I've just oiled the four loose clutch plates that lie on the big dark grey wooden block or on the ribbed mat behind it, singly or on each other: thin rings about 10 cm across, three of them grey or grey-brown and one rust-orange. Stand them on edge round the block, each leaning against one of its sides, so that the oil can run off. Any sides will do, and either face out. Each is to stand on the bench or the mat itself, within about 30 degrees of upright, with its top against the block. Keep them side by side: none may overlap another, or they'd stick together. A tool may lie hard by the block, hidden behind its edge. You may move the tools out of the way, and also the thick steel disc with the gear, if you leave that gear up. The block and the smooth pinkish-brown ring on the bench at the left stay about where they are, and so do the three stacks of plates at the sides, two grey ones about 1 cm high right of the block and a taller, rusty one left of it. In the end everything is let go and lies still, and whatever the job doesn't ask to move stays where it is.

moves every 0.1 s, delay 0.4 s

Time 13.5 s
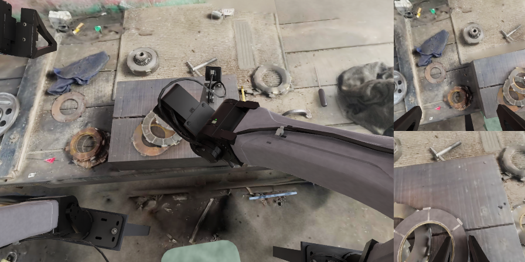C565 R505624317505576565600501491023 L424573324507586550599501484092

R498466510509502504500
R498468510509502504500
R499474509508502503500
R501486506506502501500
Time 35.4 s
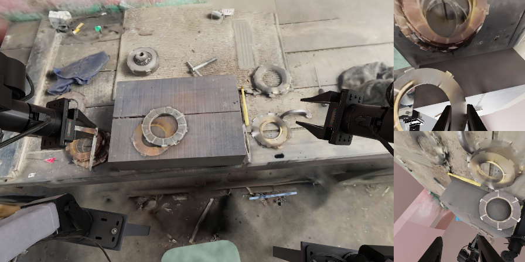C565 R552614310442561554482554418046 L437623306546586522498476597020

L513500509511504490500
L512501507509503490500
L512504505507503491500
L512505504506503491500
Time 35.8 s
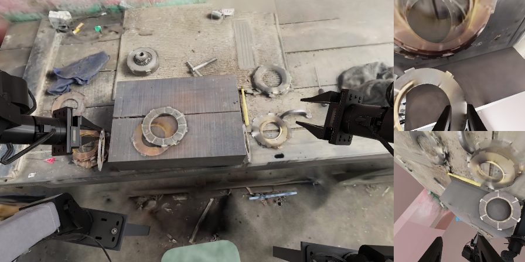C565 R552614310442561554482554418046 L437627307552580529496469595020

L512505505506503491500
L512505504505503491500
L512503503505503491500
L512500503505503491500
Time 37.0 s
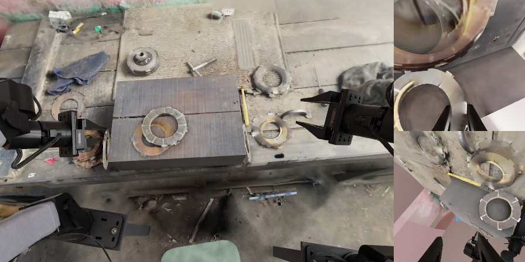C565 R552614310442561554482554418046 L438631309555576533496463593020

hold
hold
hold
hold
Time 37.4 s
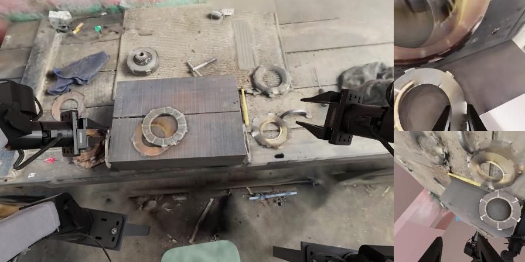C565 R552614310442561554482554418046 L440630309560573534495461592020

L499501499500500501526
L499501499499500501526
L499501499499500501516
hold
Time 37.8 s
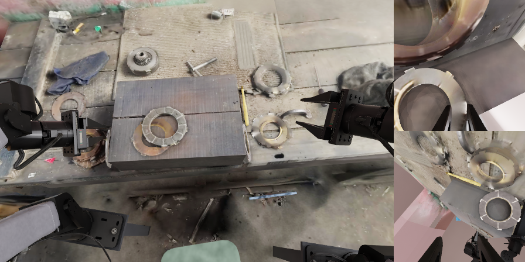C565 R552614310442561554482554418046 L441630309560572534495461592020

hold
hold
L494497500
L489493500
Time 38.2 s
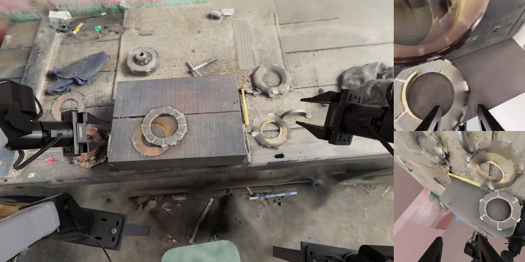C565 R552614310442561554482554418046 L441630309560572534495460592045

L487486500500502504500
L487479502501505507500
L495474502501509512495
L499474501500511517495
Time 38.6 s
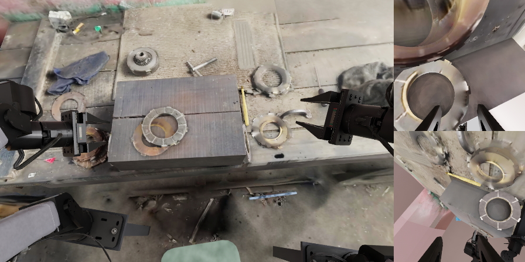C565 R552614310442561554482554418046 L439630309560572534495461592045

L506475499500512521500
L510473498501513523500
L511474497502511525500
L510476498502509525500
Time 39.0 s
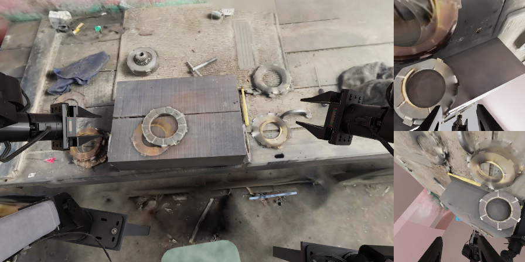C565 R552614310442561554482554418046 L437624311556576533504458590041

L512481499503507526500
L512484500504506526500
L514487502506505526500
L514488504507504526500
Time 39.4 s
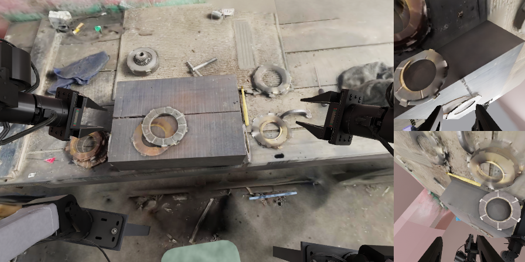C565 R552614310442561554482554418046 L444616311546585527530457585041

L516490507509504527500
L517492509509503527500
L518494510511503526500
L518493511512503526500
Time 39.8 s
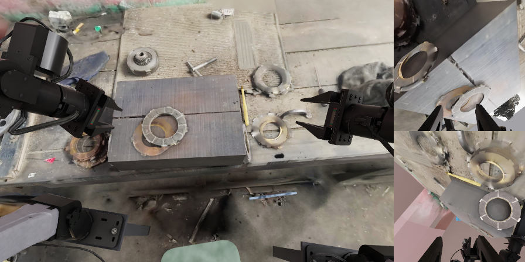C565 R552614310442561554482554418046 L452614309533591525550461577041

L519492510514503525500
L520491510515504525500
L520492510516504525500
L521492510516504525500
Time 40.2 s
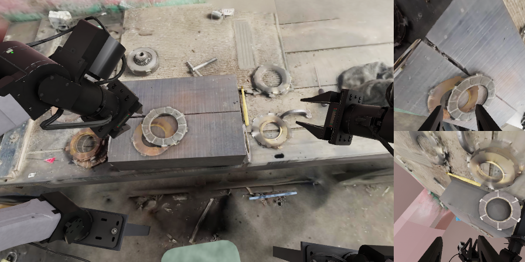C565 R552614310442561554482554418046 L463614308515595527569470566041

L521493510517505524500
L518492509517504522500
L509490509515502517500
L506489509514501515500
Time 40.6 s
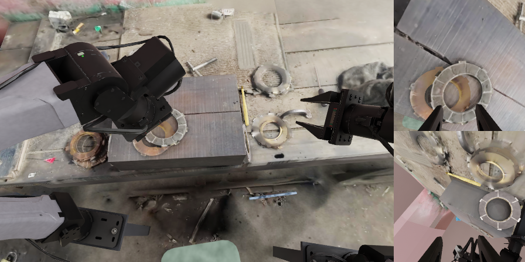C565 R552614310442561554482554418046 L475616307496593536583483552041

L504489509513501514500
L506490508512502513500
L504491507511502512500
L502490506510501510500
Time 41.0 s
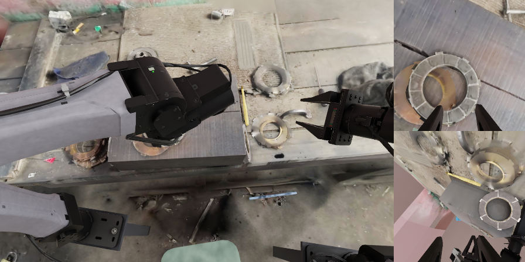C565 R552614310442561554482554418046 L482618307486589544589492545041

L501489506510501510500
L502489506509501509500
L503490506509501510500
L503490506509501509500
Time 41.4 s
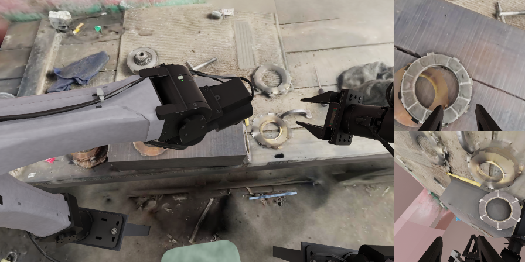C565 R552614310442561554482554418046 L486618308480584550591498540041

L500490505509501508500
L497490505508500507500
L495489505508499506500
L495489505507499505500
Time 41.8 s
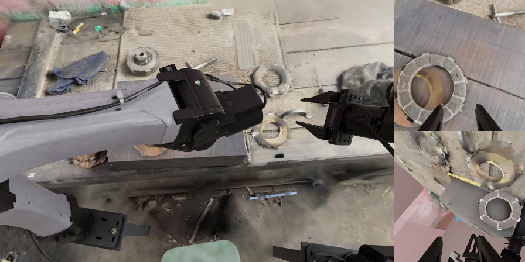C565 R552614310442561554482554418046 L488619308478582552592501538041

L495489505507499505500
L496489505507499504500
L496491505506500504500
L496494504505500503500
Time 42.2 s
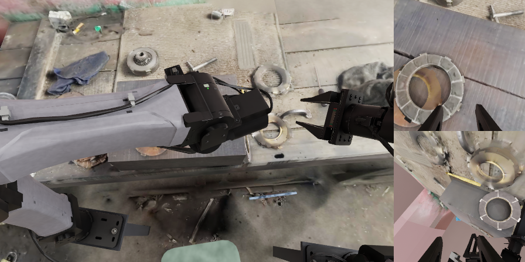C565 R552614310442561554482554418046 L489619308476581554593503538041

L497497503503500502500
L499498502
hold
hold
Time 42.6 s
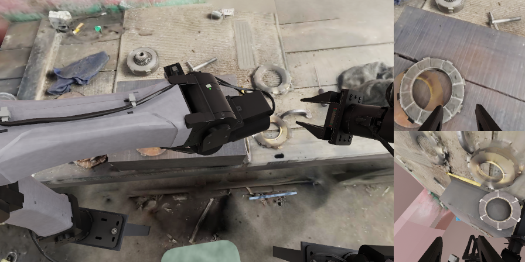C565 R552614310442561554482554418046 L488617309474578557592503538041

hold
hold
L498508505
L496514510
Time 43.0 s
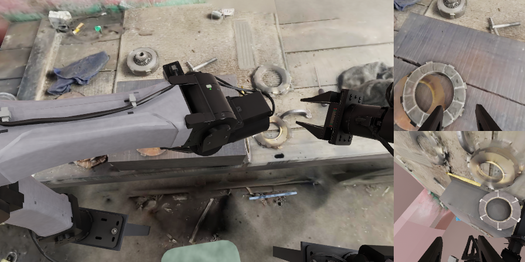C565 R552614310442561554482554418046 L487616309473576559592504538041

L495519514
L494521515
L497516512
L500515509
L501515507
L499517506
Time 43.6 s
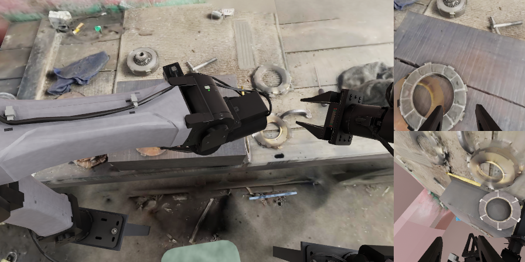C565 R552614310442561554482554418046 L486618311472576559592504538041

L498516506
L498516506
L499515505
L499515505
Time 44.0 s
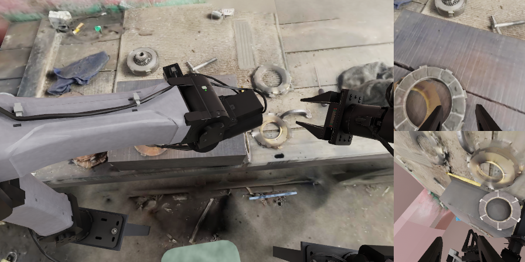C565 R552614310442561554482554418046 L486621312473576559592504538041

L499513505
L498510504
L498508504
L497507504
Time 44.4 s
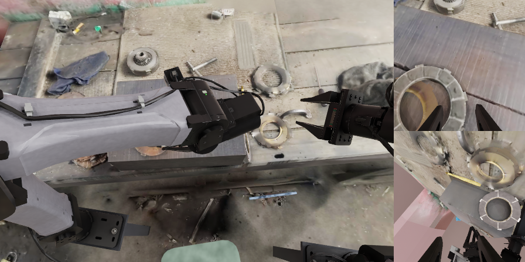C565 R552614310442561554482554418046 L486624313473576559593504538041

L497507504
L497507504
L498505503
L500502502
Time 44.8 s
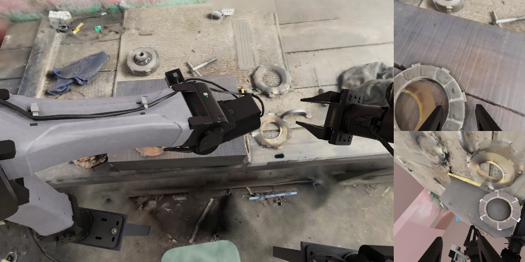C565 R552614310442561554482554418046 L487625313473576559593504538041

hold
hold
hold
L499502499499500500494
